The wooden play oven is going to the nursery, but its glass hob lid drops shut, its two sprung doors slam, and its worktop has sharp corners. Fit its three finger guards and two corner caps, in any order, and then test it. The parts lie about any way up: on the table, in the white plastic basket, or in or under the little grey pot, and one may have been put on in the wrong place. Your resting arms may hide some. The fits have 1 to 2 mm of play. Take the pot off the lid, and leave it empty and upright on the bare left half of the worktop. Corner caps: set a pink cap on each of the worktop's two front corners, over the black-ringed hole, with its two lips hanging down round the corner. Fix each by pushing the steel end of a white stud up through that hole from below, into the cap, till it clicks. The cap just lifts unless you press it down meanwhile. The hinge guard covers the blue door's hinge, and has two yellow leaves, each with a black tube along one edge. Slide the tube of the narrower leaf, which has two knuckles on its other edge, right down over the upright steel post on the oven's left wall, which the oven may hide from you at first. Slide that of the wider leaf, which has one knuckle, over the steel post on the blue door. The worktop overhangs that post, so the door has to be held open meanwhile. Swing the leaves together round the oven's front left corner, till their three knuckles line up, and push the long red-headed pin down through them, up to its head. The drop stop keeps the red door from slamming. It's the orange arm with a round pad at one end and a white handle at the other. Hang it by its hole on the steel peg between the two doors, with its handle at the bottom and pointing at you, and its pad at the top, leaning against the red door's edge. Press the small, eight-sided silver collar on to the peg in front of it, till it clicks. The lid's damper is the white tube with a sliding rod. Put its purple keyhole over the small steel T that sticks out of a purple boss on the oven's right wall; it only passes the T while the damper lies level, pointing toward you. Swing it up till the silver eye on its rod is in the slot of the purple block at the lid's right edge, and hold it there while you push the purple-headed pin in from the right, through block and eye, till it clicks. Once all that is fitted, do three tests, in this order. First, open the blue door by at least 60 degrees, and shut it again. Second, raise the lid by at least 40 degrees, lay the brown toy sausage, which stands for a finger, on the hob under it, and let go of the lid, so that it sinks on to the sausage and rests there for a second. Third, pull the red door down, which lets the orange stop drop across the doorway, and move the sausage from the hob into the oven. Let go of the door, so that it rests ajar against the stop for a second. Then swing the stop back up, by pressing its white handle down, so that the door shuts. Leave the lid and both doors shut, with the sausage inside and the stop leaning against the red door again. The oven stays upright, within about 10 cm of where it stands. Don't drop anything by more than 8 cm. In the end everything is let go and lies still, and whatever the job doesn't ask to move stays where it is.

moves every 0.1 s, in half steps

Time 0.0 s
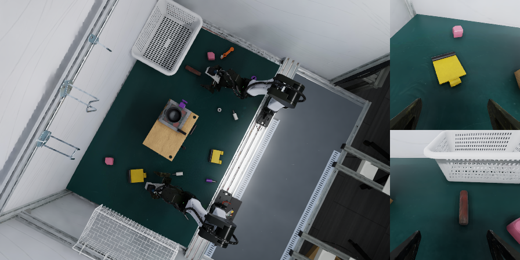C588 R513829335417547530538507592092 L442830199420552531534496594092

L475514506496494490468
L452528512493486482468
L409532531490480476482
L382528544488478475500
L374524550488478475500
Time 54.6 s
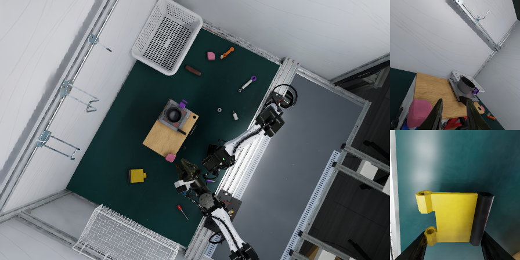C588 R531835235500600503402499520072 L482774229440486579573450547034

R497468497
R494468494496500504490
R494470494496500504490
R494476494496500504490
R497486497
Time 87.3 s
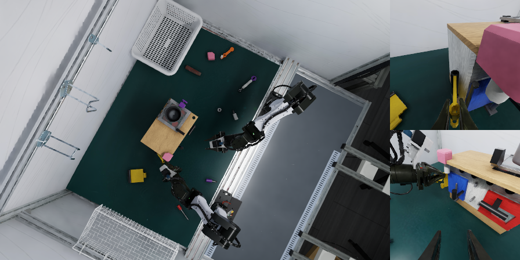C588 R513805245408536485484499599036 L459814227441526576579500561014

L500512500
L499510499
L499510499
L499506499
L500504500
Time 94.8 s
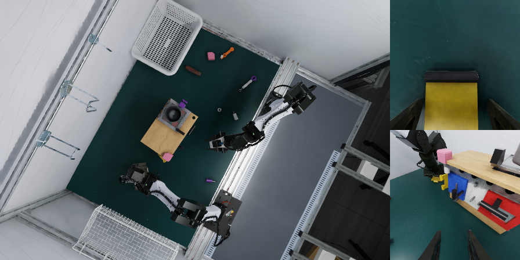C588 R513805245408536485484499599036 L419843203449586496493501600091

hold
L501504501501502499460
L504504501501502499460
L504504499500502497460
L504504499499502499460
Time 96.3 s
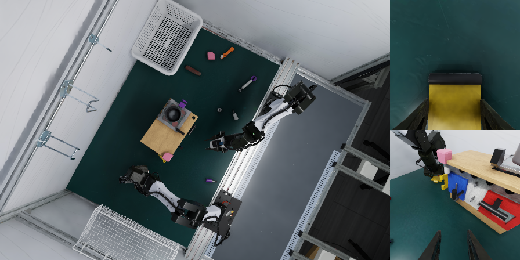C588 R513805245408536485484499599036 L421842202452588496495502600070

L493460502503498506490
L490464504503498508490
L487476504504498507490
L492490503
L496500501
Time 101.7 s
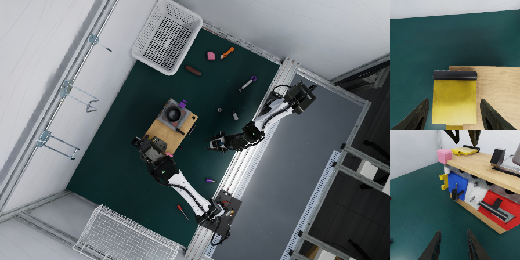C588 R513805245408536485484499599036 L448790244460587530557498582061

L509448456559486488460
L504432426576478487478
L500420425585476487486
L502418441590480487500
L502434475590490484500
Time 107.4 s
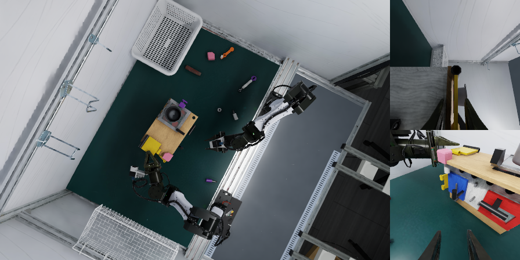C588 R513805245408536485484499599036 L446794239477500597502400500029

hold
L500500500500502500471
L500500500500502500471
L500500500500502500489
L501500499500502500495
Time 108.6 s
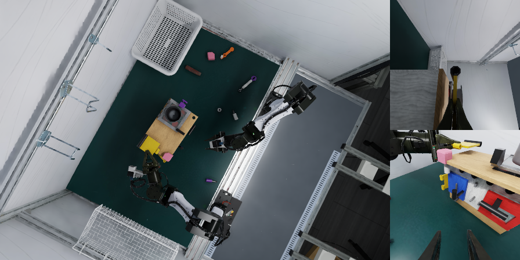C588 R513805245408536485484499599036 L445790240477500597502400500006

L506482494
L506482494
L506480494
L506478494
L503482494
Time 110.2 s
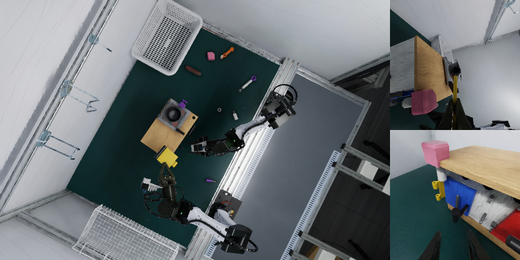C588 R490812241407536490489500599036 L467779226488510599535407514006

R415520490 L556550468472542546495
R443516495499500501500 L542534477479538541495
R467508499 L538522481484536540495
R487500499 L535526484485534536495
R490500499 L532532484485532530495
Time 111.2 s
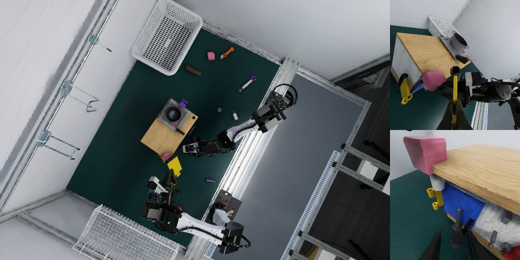C588 R482815240407536490490501599026 L474781219512530595581442509006

R497502500500500500464 L536524477484540534495
R499502499500500500485 L538528472479544541495
R501500496500498500485 L538530470477548547495
R501502496500498500485 L536532465475552551495
R501502496 L533532463474554553495
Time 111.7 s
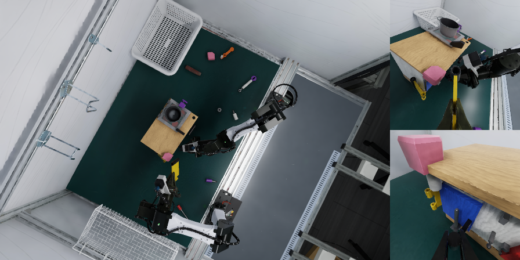C588 R481815241407536491490501600015 L476781215520547586596475491006

R500500497 L528534466474556553495
L523536467473556551495
R501502493501500501490 L515542479474558547495
R504502490503502500490 L507548487478562543495
R507502481 L483566512483554517495
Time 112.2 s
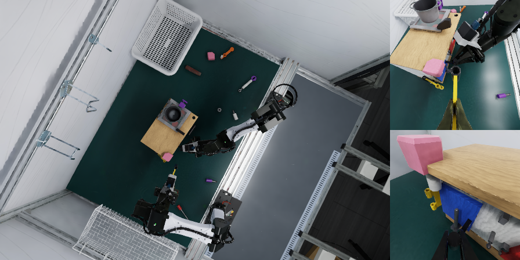C588 R481815241407535491491501600015 L474784211521566572592511462006

R508504472 L464580529489546495495
R511504457 L465578530491534483495
R509504450 L481566523494526480495
R505504446 L509534508497518483495
R499506449 L521512504497512486495
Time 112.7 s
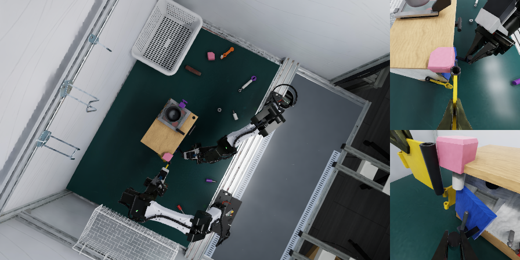C588 R483815231407535489488500599015 L464795216531569566584512447006

R492506456501506496490 L530508501497508483495
R489508462501508496490 L530512501495506482495
R487506468501508496490 L530512501494506480495
R485508472501508496490 L530512501494506480495
R485506478503508497490 L525512500495504482495
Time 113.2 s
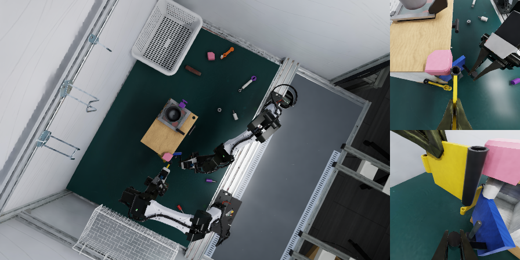C588 R479815220407535488487500599015 L466795216534569565583511445006

R484506479503508497490 L520510497495502485495
R487504485501508499490 L518504495497500486495
R487504487501508499490 L520500494496500487495
R494504494501506499490 L520500494496500487495
R499502499501506499490 L520498494496500487495
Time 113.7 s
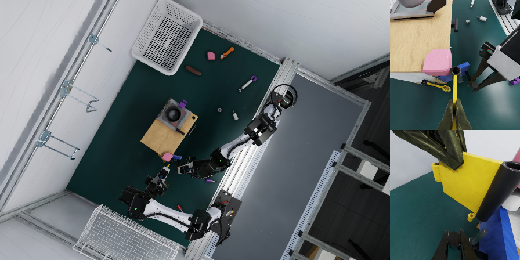C588 R476815216407535488487500599015 L466796216535568564583510445006

R504502504501506499490 L520500494496500487495
R504502504501506499490 L520498494497500489495
R506502506501506499490 L520498494497500489495
R506502506501506499490 L520496494497500489495
R506502506501506499490 L518496495497500489495
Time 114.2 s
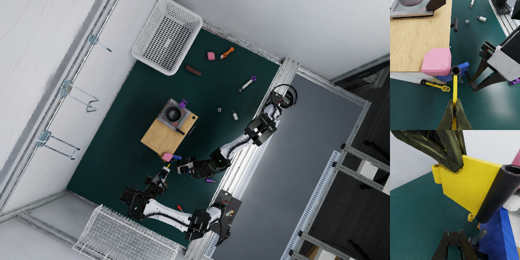C588 R476815216407535489488500599015 L466797216535568564583509445006

R504502504 L517494494497500489495
R504502504 L517494494497500489495
R503502503 L517494494497500489495
L517494494497500489495
L517494494497500489495
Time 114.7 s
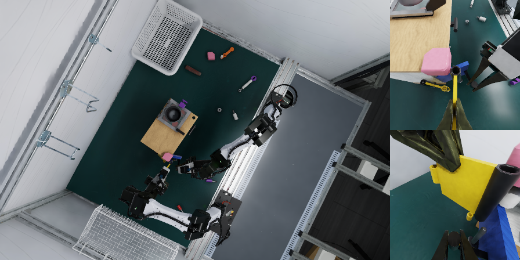C588 R476815216407535491490500600015 L466797216536568564583509444006

L517494494497500489495
L517492494497500489495
L518492495498500490495
L520492494497500492495
L520492494497500492495
L521490498497494486495
L525490502497488483495
L533490504497486483495
L535490504497486483495
L528482505500488492495
L517484503501492499495
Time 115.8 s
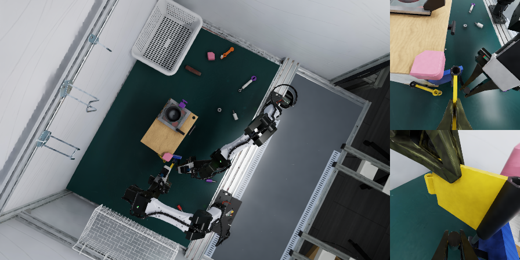C588 R476815217407535491490500600015 L470798217539566564586499449006

L511488503
L506492503
L503492503
L501490504503498506495
L500490503503498506495
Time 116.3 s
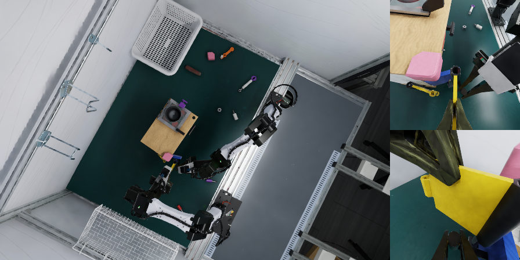C588 R476815217407535491490500600015 L472797216540566564586497450006

L499492504504500507495
L496496504503500506495
L493500504
L492502503
L492504503
L492502503
L492504503
L492502503
L490502502
L492502503
L492504503
L485504505503500508495
L479506507503500511495
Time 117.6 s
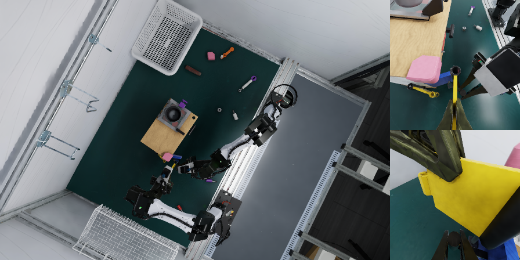C588 R476815217407535491490500600015 L472796217539566565587498450006

L475506509506500514495
L473506510506500514495
L478510509504500513495
L482512507503500508495
L487512504503500506495
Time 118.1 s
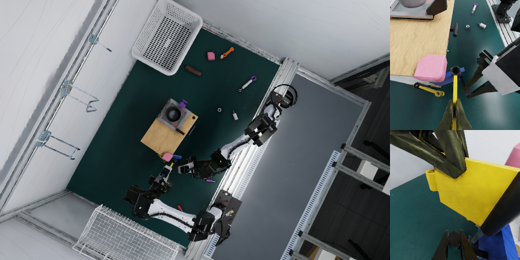C588 R476815217407535491490500600015 L470796218536566566587503450006

L492510503
L493510502
L492508503
L492508503
L492508503
L492508503
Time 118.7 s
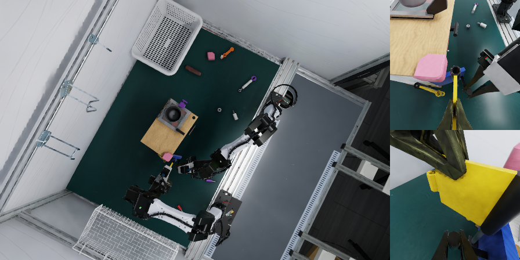C588 R476815217407535491490500600015 L470797218535566566587504450006

L493508502
L496506501
L497504500
hold
hold
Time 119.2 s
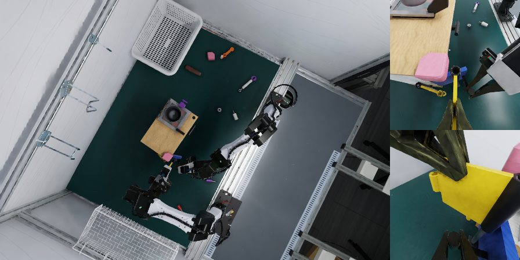C588 R476815217407535491490500600015 L469798218535566566587505450005

hold
L497504500
L497508500
L497512500
L499516501
L499516501497500500495
L499516501
L497516500
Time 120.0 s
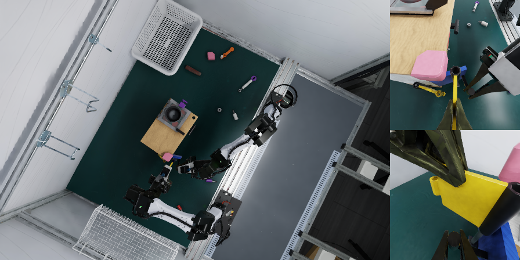C588 R476815217407535491490500600015 L469799218535566566587504450005

L497518500
L497516500
L497510503
L497504503
hold
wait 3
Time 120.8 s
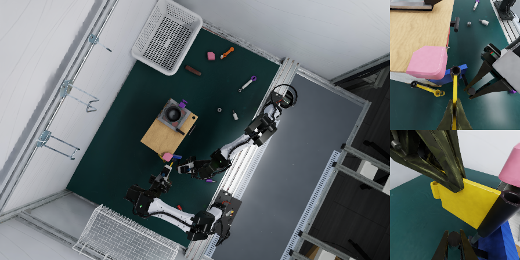C588 R476815217407535491490500600015 L469801218535566566587504450005

hold
hold
hold
hold
hold
L494514503499500504495
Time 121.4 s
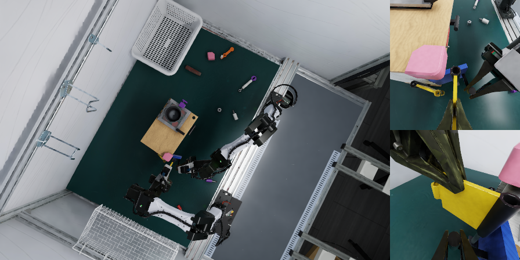C588 R476815217407535491490500600015 L469802218535567565587504450005

L487530504497500509495
L487542504499500510495
L487546504500500508495
L487530504502500507495
L489526503502500507495
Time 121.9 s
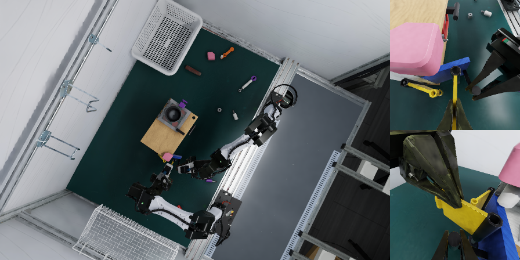C588 R476815217407535491490500600015 L469809218534569564586504450005

L490526504
L492532503
L492522503
L493520502501500501495
L494520503
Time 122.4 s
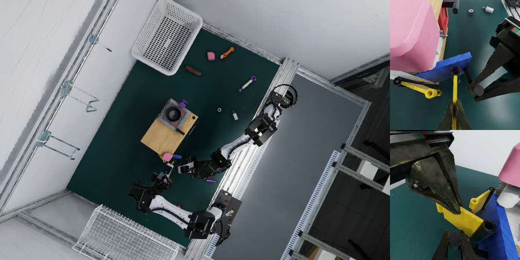C588 R476815217407535491490500600015 L469812218533569564586505450005

L496520501
L496522501503500497495
L497524500
L499526499
L499520499
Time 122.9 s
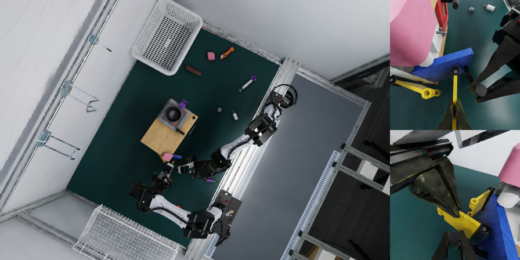C588 R476815217407535491490500600015 L469815218533569565587505450005

L497514500
L497510500
L497508500
L497508500
L497508500
L497508500
L497506500
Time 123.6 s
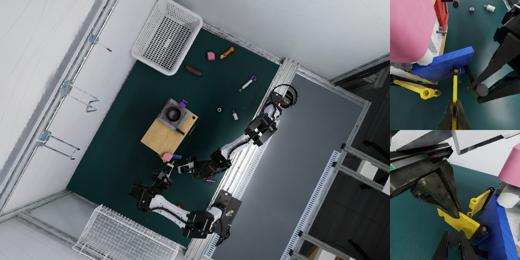C588 R476815217407535491490500600015 L469816218534568565587505450005

L499506499
L499506499
L500504500
L500504500
L500504500
L500504500
L500504500
L500504500
L500504500
L500504500
L500504500
L500504500499500499514
L500504500499500499512
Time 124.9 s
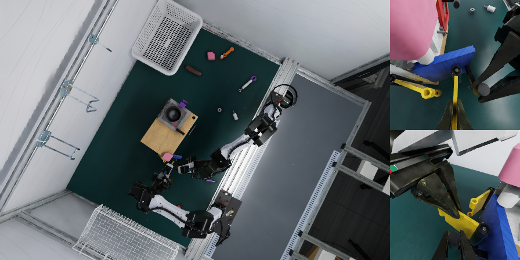C588 R476815217407535491490500600015 L468817218533567566587506450012

L501504499499500499510
L508492494
L508488494
L510488493
L511468474497502494500
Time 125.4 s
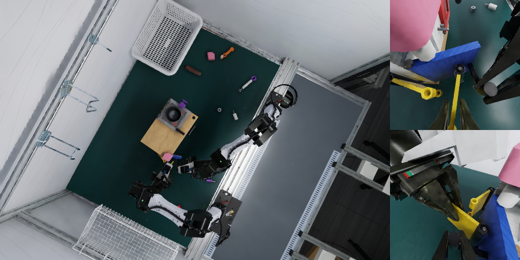C588 R476815217407535491490500600015 L468818218534567565586505450017

L511450455498506493500
L491438444497502497500
L468436438496496501500
L474468441480486498520
R499500501 L486498445465478494520
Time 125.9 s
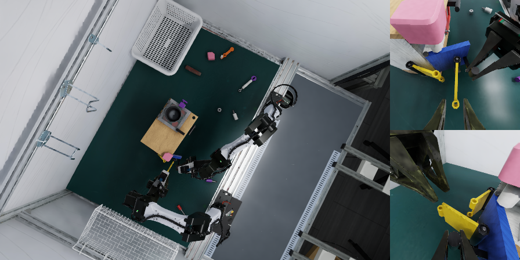C588 R476815217407535491490500600015 L465810210533569564587503452031

R500498503499502501490 L505520438446468487512
R500498506 L510520426435458487500
R509496511 L513516421430454488500
R514496520497500503490 L510514418428452491500
R522496529 L510518418428452491500
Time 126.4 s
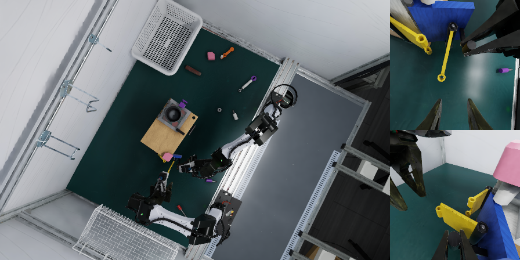C588 R477815218407535491490500600015 L468813200529585545594484470037

R525496535 L511522416428450488500
R522496541 L514520416429450490500
R521496545 L516518418428450491500
R515498548 L516516421428452494500
R511498552499498501490 L514516419428452497500
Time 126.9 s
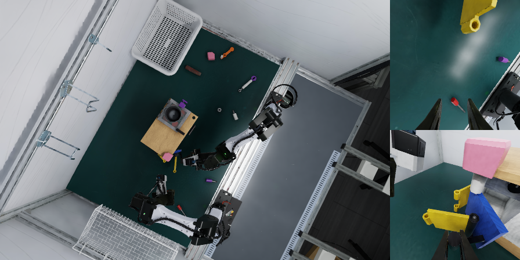C588 R482815226407535490489500599015 L470818185527596511595472509037

R504498554 L511522419428450503500
R501498557 L509526419428450505500
R495498554 L504536421429450513500
R491500555499504499490 L496544424432452521500
R488500550499506499490 L496552432438458524500
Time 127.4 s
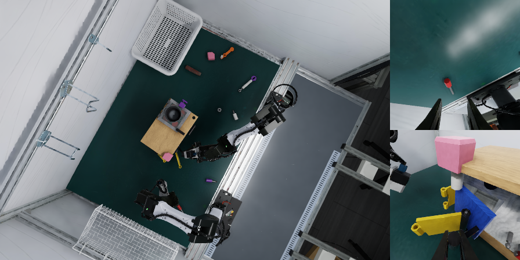C588 R483815234407535487486500599015 L475826172529593480588482543037

R485500547499508499490 L496552441447464526500
R485500541499508499490 L495540456459474522500
R485500536499508499490 L495528468469482517500
R486500531499508499490 L491514480480490512500
R488500524500506500490 L493506487487496507500
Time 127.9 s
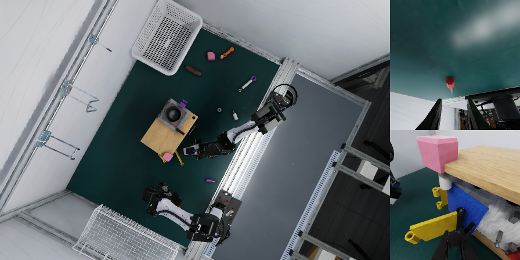C588 R483815238407535489488500599015 L477832166527590466583496555037

R488500521500506500519 L493502490492498506500
R489500520500506500519 L493502490493498504500
R489500517499506499517 L494502492493498504500
R492492509493504502500 L491502492493498504500
R492486503490504504500 L491502492493498504500
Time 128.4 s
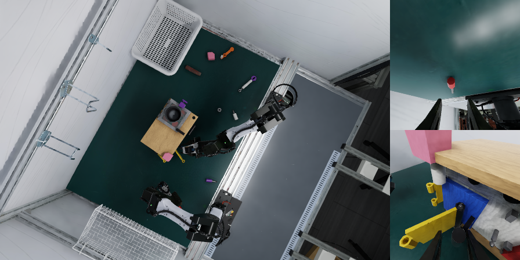C588 R482817240408538491489496599034 L477833166526590465583498556037

R492484500490504504500 L493502493494498503500
R517478503490504504500 L496502496
R543470508493506504500 L497502497
R565468513499506501500
R578456517503506503500
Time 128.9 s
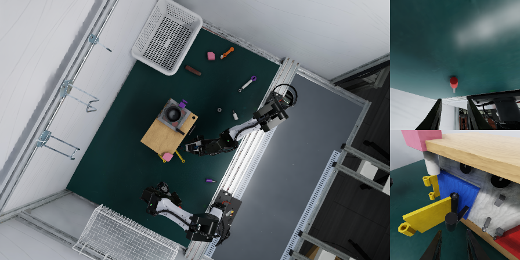C588 R488817243408539492490498600034 L476833165525589463583500556037

R564472506520508497466
R550504501538512487466
R541534489559516476486
R539542480573516470500
R529542470580512472500
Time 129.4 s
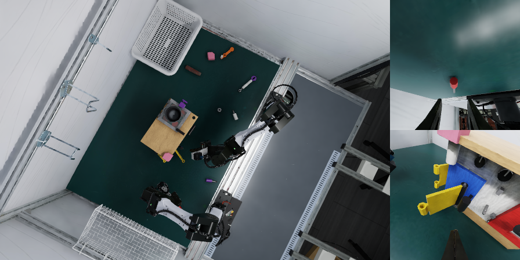C588 R495818237412547505493476597000 L476833165526589463583500556037

R524544473583510472500
R496538487576508476500
R472530498566506480500
R461516509548506488500
R461506512534504494500
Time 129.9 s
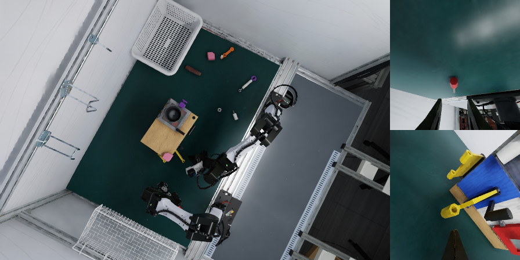C588 R491825229418553523488445583000 L476833165526589463583500556037

R476496519521506498500
R488492519516504501500
R499490513513504501500
R500492508510504501500
R500492508509504503500
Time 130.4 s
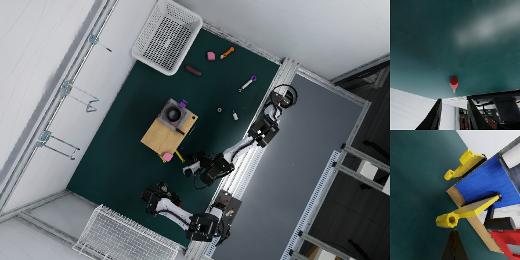C588 R488826230419552527488441580000 L476833165525589463583500556037

R500492508507504501500
R502492507506502503500
R500494503
R501496501
hold
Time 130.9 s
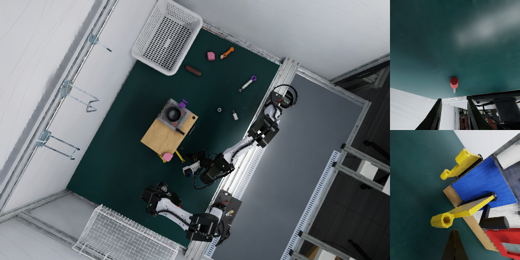C588 R488825232419551529490439578000 L476833165525589463583500556037

hold
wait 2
R500500500499500499500 L500504492
R500500503 L500510483500502503500
R491500494 L501524482
R480500486 L505538477501502504500
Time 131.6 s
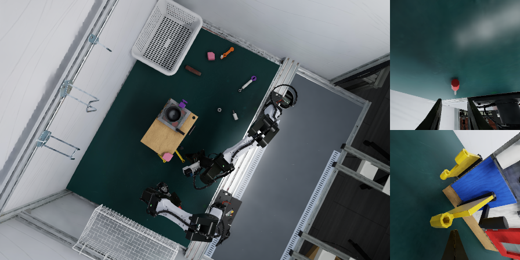C588 R488824231419550529490439578000 L476835164525590464583500556037

R474500481 L509544476
R471504481 L507546476
R474510486503500494500 L508544477499502504500
R474510486503500494500 L512542476497500503500
R472510489501500493500 L514530480
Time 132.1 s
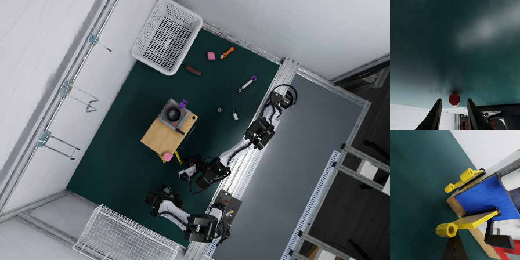C588 R482823226418550529491439579000 L479842161525590464582499557037

R470510491501498493500 L512518484496500499500
R467512493501498493500 L507508490
R466514495501498493500 L507506490
R466516495501498493500 L507506490
R467514496501496493500 L507506490
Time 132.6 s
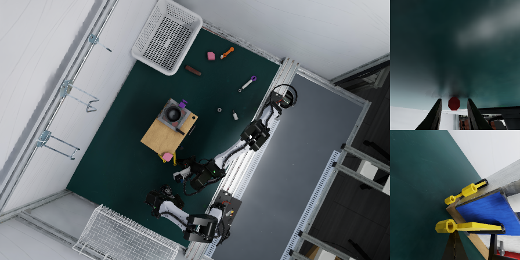C588 R476823225418549530492439579000 L479843160525590464582500557037

R467514499500496494500 L507506490
R466512501500496494500 L507504490
R465512502500496494500 L506502494
R466512503498496493500 L503502497
R470514505498496493500 L501500499500502500463
